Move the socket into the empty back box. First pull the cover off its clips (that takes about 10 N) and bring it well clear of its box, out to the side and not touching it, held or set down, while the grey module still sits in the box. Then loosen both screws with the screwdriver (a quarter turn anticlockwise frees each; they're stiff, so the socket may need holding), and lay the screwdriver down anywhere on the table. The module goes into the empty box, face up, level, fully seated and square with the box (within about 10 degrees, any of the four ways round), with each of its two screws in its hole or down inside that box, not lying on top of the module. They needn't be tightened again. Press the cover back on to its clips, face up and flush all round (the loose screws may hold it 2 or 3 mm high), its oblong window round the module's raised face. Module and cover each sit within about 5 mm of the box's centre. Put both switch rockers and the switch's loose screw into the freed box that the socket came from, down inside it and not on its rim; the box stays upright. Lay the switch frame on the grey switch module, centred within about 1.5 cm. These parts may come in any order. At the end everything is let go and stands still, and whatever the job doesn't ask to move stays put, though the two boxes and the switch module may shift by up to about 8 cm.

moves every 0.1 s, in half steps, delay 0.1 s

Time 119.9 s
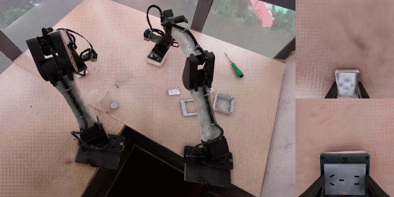C563 R513671405464592518546500589063 L411683380499600499561500420031

hold
hold
hold
hold
hold
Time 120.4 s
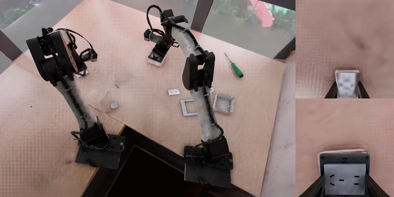C563 R514672405466592518546500589063 L411683380499600499561500420031

hold
R496502501500498500531
R496500501500498500531
R496500501500498502527
R493502493
R491502491497496504500
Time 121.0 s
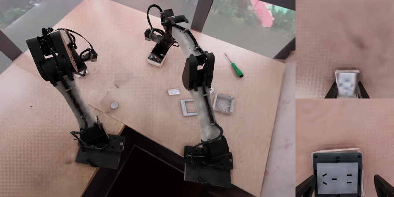C563 R515672406467592520547498588093 L411683380499600499561500420031

R491502491
R493502493
R495492495501498504500
R493482495
R496476497503498504500
R496470499
R496450499506498503500 L500476498
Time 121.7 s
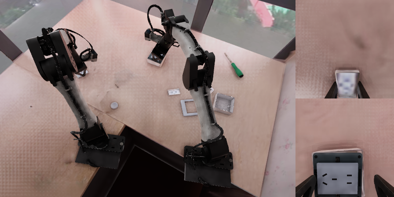C563 R515672406466592519547498588093 L411683380499600499561500420031

R496430499510500503500 L500450498
R502412502514502502500 L521440493500498498490
R510394501516504498500 L540428495502496498490
R527380490514506496500 L562430498508494497490
R541366487515508494500 L582438497510494497490
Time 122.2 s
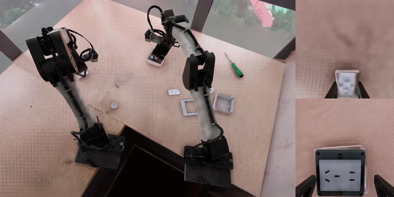C563 R516671403469594515547501588093 L415679377500600496561496421031

R547356488519508493500 L593454490509492493490
R536360499524506497500 L566466497509492493490
R527378508524506501500 L537470507509492493490
R533392504524506499500 L544470510513490492490
R541400492522506497500 L567470505513490492490
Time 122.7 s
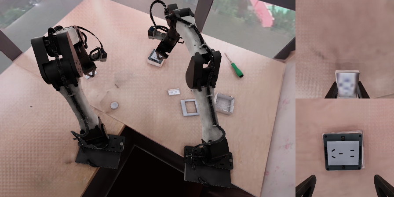C563 R522664399475596514548500588093 L427676373502600494562494422031

R552388493526508497500 L589466500515490490490
R538378515533506502500 L571466517517492492490
R543372522538508501500 L569466521519490489490
R550378515538508499500 L573470519519488489490
R561382502536508495500 L588472508517488490490
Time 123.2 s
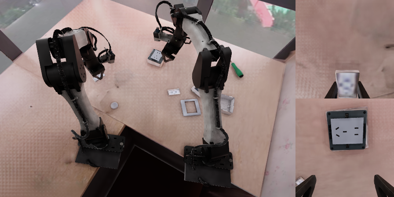C563 R530660392480597511550501586093 L440675368505600494565492424031

R546386514538506497500 L575470516519492489490
R547384518540506499500 L573468521519490489490
R546390514538506497500 L577470520519486487490
R557392505536508495500 L590470512519486487490
R544396514536508497500 L577472516517490488490
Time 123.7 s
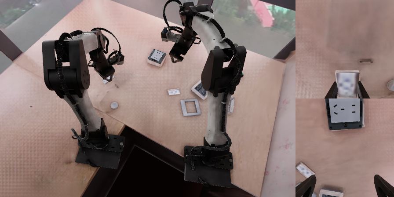C563 R540654387486598513552496585093 L455674364507600495566492425031

R544394512538508497500 L577470518516490486490
R544396510538506497500 L579470518516488486490
R553396501536506495500 L594470512516486486490
R542400513536506497500 L580470514516490486490
R548398510538508495500 L581470515518488483490
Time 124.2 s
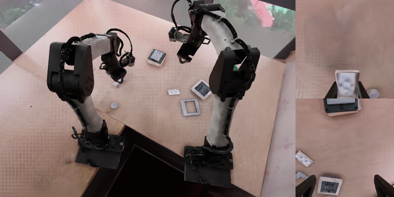C563 R549649383490598516554492583093 L469673361509600496567491426031

R551398503535508493500 L583470515516486484490
R562396494535508491500 L598470511516486482490
R551398503535506493500 L585468515516490482490
R548402500535506493500 L584470513516488482490
R546406498533506494500 L586468513516488482490
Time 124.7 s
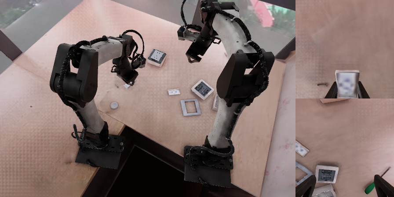C563 R558643379495598520556486582093 L481673358512599498570490429031

R552408493531508492500 L602468509516488482490
R543410502533506494500 L586468513514490482490
R542410498533506494500 L586466513513488480490
R544412494531506494500 L591466514513486480490
R549408491531508492500 L607464512515488478490
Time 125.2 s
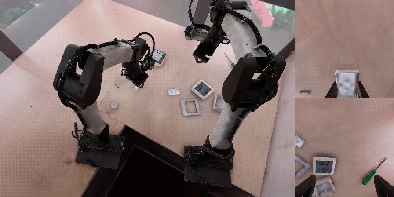C563 R565640376498597522557483580093 L493673354513599499573489432031

R540412499531508494500 L593464516515492480490
R540414495531508492500 L596462522515490478490
R539416491529506492500 L602462523513488478490
R547414486529508492500 L620460520515488476490
R539416493529506492500 L604464522513490478490
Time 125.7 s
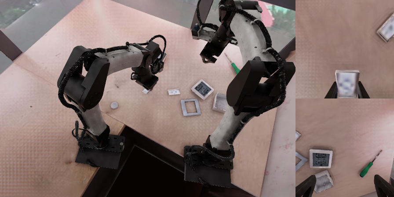C563 R572636373502597525559479578093 L507671349517599502574488434031

R537416489529506492500 L602470521511488478490
R537418487529506492500 L604472521510488481490
R544418482527508490500 L619470518511488478490
R539418487527508490500 L609470518511492478490
R538418485529508490500 L607468518511490478490
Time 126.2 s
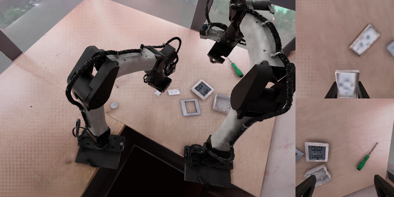C563 R579633371505596528561475575093 L521671346521598503575486435031

R538418483529508490500 L609468518511486478490
R545414478529510490500 L625468516511486478490
R538418485527508490500 L605470516512490480490
R538420483527508490500 L603470517512488480490
R538420481527508490500 L605468516512486480490
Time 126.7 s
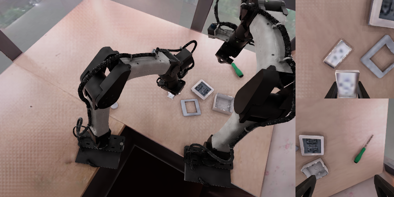C563 R585629368508595530562471573093 L534670342525597503577482439031

R545416476529510488500 L621468516511486478490
R540416479527508490500 L611468514512490480490
R539418477527508488500 L609470512511488478490
R541418476527508488500 L611468514509484479490
R545414474529510488500 L624468510509484479490
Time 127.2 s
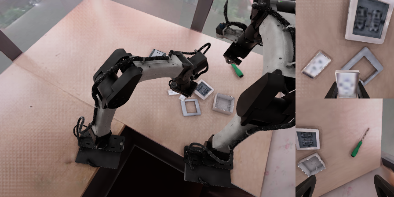C563 R592626365512594532564468570093 L549669340528596505579480443031

R537416477527510488500 L608468510510486481490
R537416475527510488500 L604470506508486481490
R539416473527510488500 L603472504508484481490
R548412469529512488500 L615472503506482481490
R539410475531510488500 L595474499506486483490
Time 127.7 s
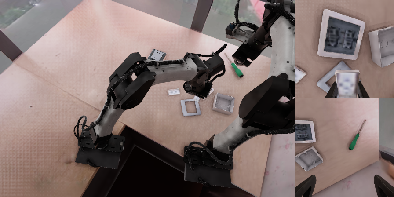C563 R600623360516593532568466565093 L566668338534594507581475447031

R537408475531512488500 L594476496504482485490
R539410475530512486500 L593476498502480486490
R545410474532514486500 L603476500502478484490
R541410476532514486500 L590480496502480486490
R534412479533512488500 L574486496502482488490
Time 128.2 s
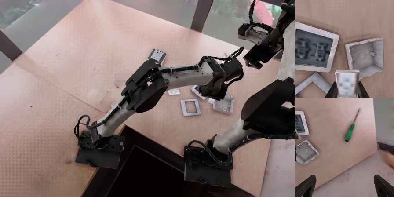C563 R609620355520592533572463559093 L581667335538592509584470455031

R526418484531508488500 L563490500502484488490
R523422489531506488500 L557490503503486490490
R517424492531504488500 L553490505503488490490
R513424494531504488500 L549488506505490489490
R512424496531504490500 L545488504505492489490
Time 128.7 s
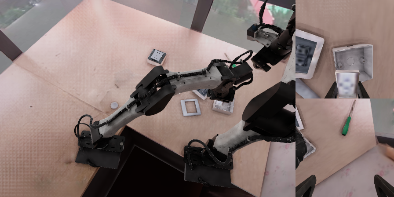C563 R613619352523592533574462556093 L587669333538592510586468461031

R510428499531504490500 L543486502505492489490
R510428499531502490500 L547486504504492487490
R506430501531502490500 L541488505505494489490
R504432503531502488500 L537492505507496489490
R501432506531500488500 L531490506507496489490
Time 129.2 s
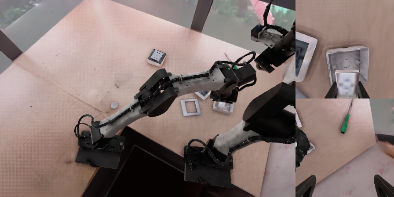C563 R615619350523592533575462555093 L590670332538592510587467463031

R501432508531500488500 L529486506507498489490
R501428510533500488500 L529486508507498489490
R503428510533502488500 L529486508507498489490
R503428510533502488500 L529486508507498489490
R503426510533502488500 L529486506507498489490
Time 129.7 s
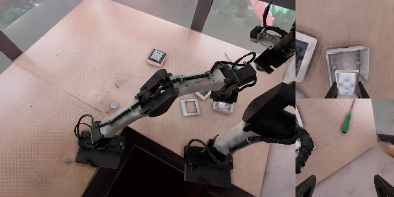C563 R615619350522592533575462555093 L590670333538592510587467464031

R503432510531502488500 L527488506505498491490
R503446510523502489500 L519488506505498491490
R503468510515500494500 L513490504503500494490
R505490509508502497500 L503496504
R503500508
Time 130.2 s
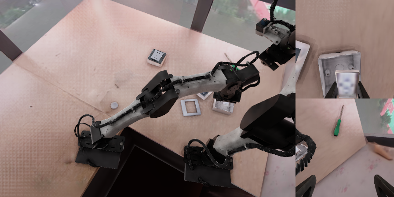C563 R615611351527585545572451549093 L594668333543589513586464463031

R503502504 L494500501
L494502499
L494502499
L494498501
L498492500
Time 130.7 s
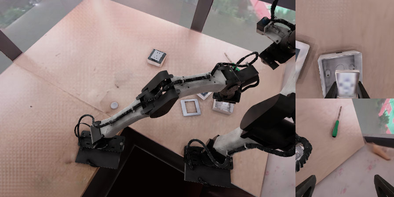C563 R615610351528584546572450548093 L594669333542590513586465464031

L498492500
L498492500
L498492500
L500488502
L500488502
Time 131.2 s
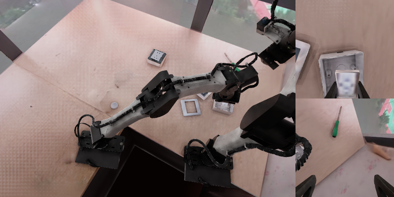C563 R615611351528585546572450548093 L594670333542590513586465464031

L502488502
L508494499
L514502498
L514512500500500500490
L514522500
L510534499499500504490
L506550497497500508490
L504554497497500508490
L501560496495500511490
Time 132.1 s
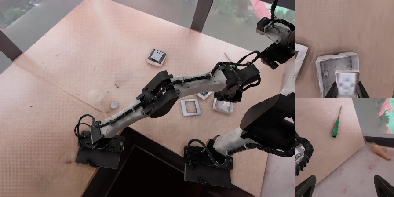C563 R615611351528585546572450548093 L596668334544589514585463463031

L497564494496500513490
L497566494496500513490
L497562494496500513490
L497554494495500511490
L497546494497500508490
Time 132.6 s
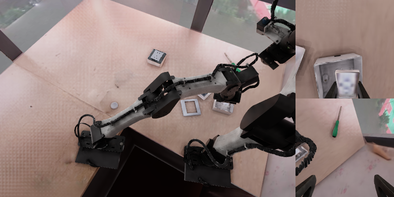C563 R615611351528585546572450548093 L596672334543590513586464464031

L495544495497500508490
L495544495497500508490
L495544495497500508490
L495542495497500508490
L497534494497500506490
L499514496
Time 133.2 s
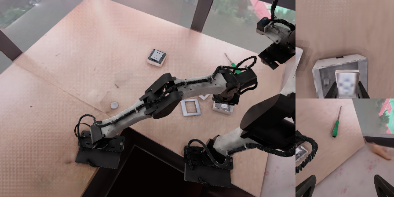C563 R615611351528585546572450548093 L595678334539591512587467464031

L502496498
L504486497
L502488498
L502490498
L500492498
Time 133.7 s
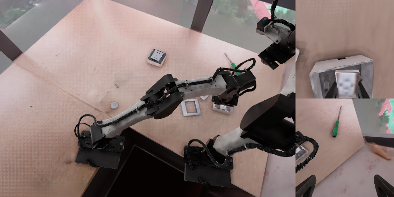C563 R615611351528585546572450548093 L595678333539591512587468464031

L500492498
L500494500
L500494500
L500494500
L500494500
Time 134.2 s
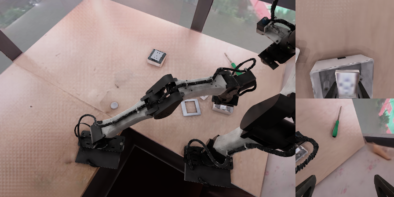C563 R615611351528585546572450548093 L595678333539591512587468464031

L500494500500500500514
L500494500500500500505
L500494500
hold
hold
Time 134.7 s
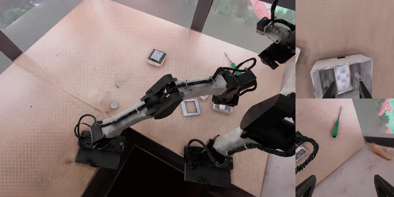C563 R615611351528585546572450548093 L595678333539591512587468464036

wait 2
R503496496 L502470500
R507490493498502500500 L502440500
R511488490498504500500 L502428500502500498500
R515484490 L492452497500498502500
R523482489500506498500 L465486493498494514500
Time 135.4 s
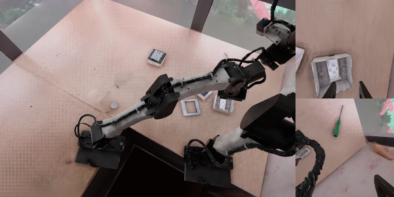C563 R615611350527586544573452548093 L598661334546588514585462463036

R525480489502508498500 L451484492499488520500
R528482486501508496500 L431480495501484524500
R532482484501510496500 L415474497502480528500
R530482484501510496500 L407488498502480530500
R530482484501510496500 L401490499504478528500
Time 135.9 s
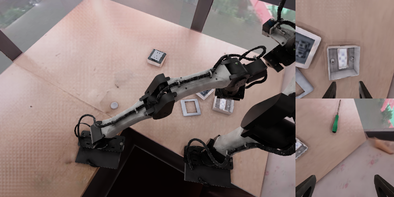C563 R619610347529586542576452544093 L587660332532594514592473471036

R530482484502510498500 L397496500505474524500
R534484483502510498500 L395500502507472519500
R528484486502508498500 L426496506509478509500
R528486486504510497500 L439504510511474505500
R528488486504512497500 L443516512512472502500
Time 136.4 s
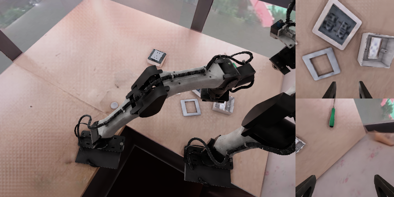C563 R624610344532586540578453540093 L569661330516597517598487484036

R530488484504512497500 L439526510511470505500
R527488488504512497500 L451518511510474503500
R525490491504510497500 L472516514510476499500
R521494493504508497500 L481516513510480499500
R521494493504506497500 L481520511510482499500
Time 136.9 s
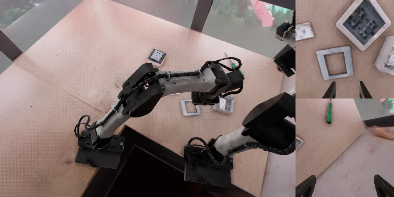C563 R627610341534586538580453536093 L560667330509597521600492498036

R521496493504506497500 L481520509508484501500
R520498495504504497500 L481516509508488501500
R518498498504504497500 L485512508508490499500
R516498500 L485514508508490499500
R516496500505502495500 L483510506508490501500
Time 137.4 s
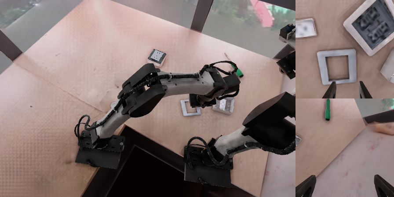C563 R629611339534586537581453534093 L558671330506597522600493505036

R516498502505502495500 L487506508508494499500
R515496504505502495500 L489504508508496499500
R515488506507500493500 L489502506506498501500
R515484508509500493500 L489498508506498501500
R515484508507500493500 L489496508506498501500
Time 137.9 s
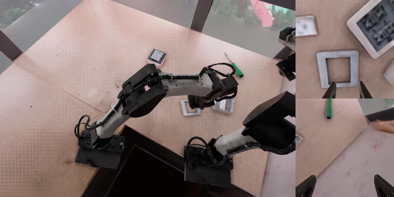C563 R629613338534587535582455534093 L558673330506597523599492507036

R513484508507500493500 L489496508506498501500
R513484508507500493500 L489496508506498501500
R511486509507500493500 L489496508506498501500
R509488507505500495500 L489496506506498501500
R504490503 L492496503
R502492502 L496496503
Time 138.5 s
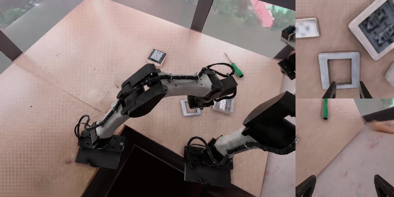C563 R631612339536586537581452533093 L557673331506597525599492508036

R500494500
R498494500
R498494502
R498494500
R498494500
R498494500
R498494500
R498494500
R498494500
R498496500
hold
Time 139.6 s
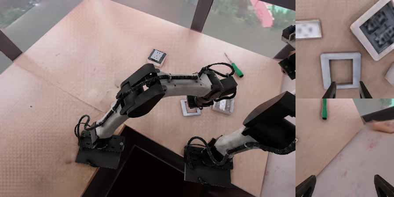C563 R631611339536585537581451532093 L556672331506596526599492508036

hold
hold
L500502500500500500540
L500502500500500500540
L500500500500500500538
L500500500500500500518
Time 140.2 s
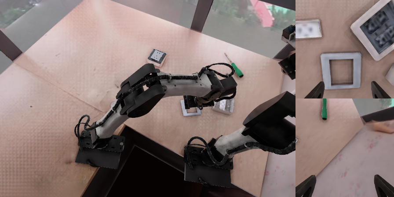C563 R631611339536585538581451532093 L556673331505596526599492508084

L500500500500500500510
hold
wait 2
L498506498
L498510498498500502500
L494524497497500506500
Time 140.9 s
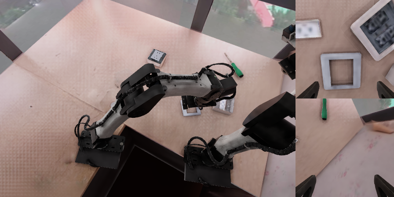C563 R631611339536585538581451532093 L556673331506596526599492508092

L496532497497500508500
L494540497497500508500
L494540497497500508500
L492546497495500511500
L491550495496500513500
L489556495494500515500
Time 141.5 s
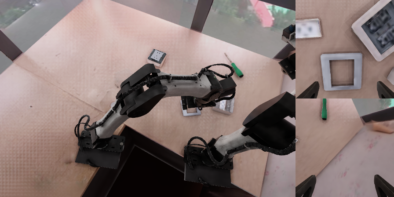C563 R631611339536585538581451532093 L556674331505596526599492508092

L489560495494500515500
L489560495494500515500
L489556495496500515500
L491550495496500513500
L492546497495500511500
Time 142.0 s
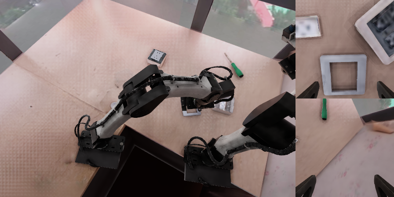C563 R631611339536585538581451532093 L555677330502597525600496508092

L492540497495500511500
L494540497495500511500
L492540497495500511500
L492540497495500511500
L494532497497500508500
L498514498
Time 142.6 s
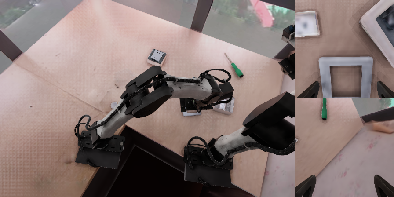C563 R631611339536585538581451532093 L554683330498597523600500508092

hold
L502496500
L502498500
hold
hold
hold
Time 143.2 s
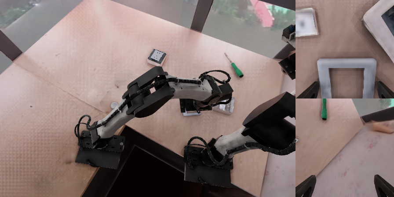C563 R631611339536585538581451532093 L554683330498597524600500508092

hold
hold
R500500500500500500460 L498500500500500500477
R500500500500500500460 L500500500500500500477
R500500500500500500476 L500500500500500500484
L498500500500500500485
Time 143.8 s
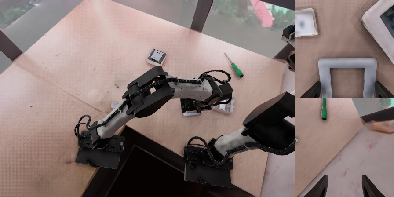C563 R631611339536585538581451532052 L554683330498597524600500508085

L500500500500500500485
hold
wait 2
R474516505501506506500 L498472500
R451532509502512512500 L498444500
R433542511502518516500 L494428513500504500490
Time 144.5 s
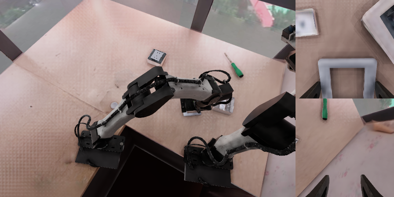C563 R628613339534587537583454532050 L554681330497597523600501508085

R433538515504524516500 L487420524500506498490
R439536514504532516500 L470428544500508498490
R441540512504536516500 L460428564501510496490
R439544512504538516500 L458426578501510492490
R459532508503532510500 L466436561501512492490
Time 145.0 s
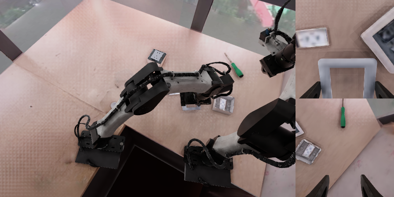C563 R611622342525591534591466525050 L551674338497597524600501507085

R459528510503534510500 L466450551501514494490
R455530510503536510500 L466462549499516494490
R439542512504536512500 L461464556499518494490
R457532508503532510500 L472464548499514492490
R459532508503534510500 L473460554503514490490
